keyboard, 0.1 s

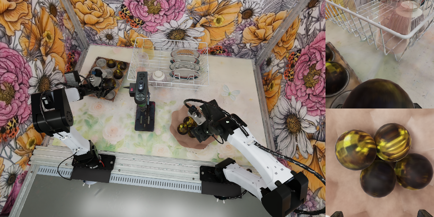R 188 774 293, -19 94 29, 77 -4 64, 69. L -269 786 553, 74 38 56, 60 1 -80, 57. Camera 895, 2 89 46, 100 -2 0

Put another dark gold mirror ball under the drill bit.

R> a5 f3 w2 k1 q4 l1 L> a7 f1 w11 k1 q1 j1 x2
